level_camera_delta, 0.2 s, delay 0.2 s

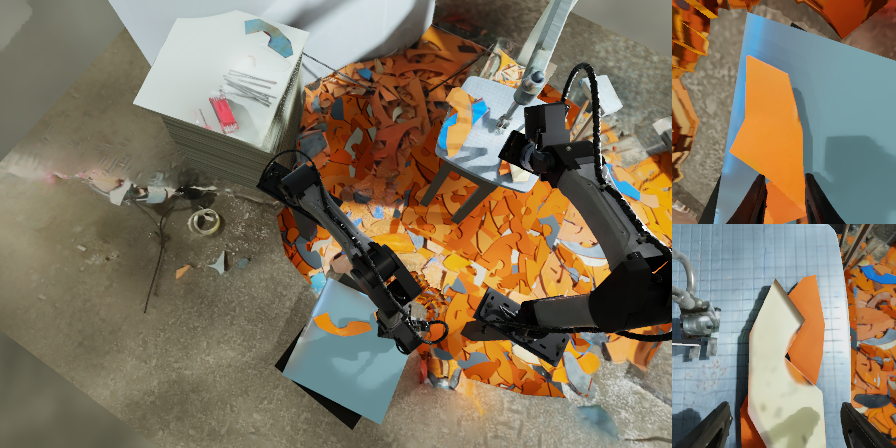R 427 855 414, 24 85 47, 89 0 -46, 77. L 167 1319 70, 11 99 0, -15 2 -99, 29. Camera 1420, 0 96 28, 100 0 0

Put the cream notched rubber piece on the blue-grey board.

R500520497498500500501 L507511493497502498471
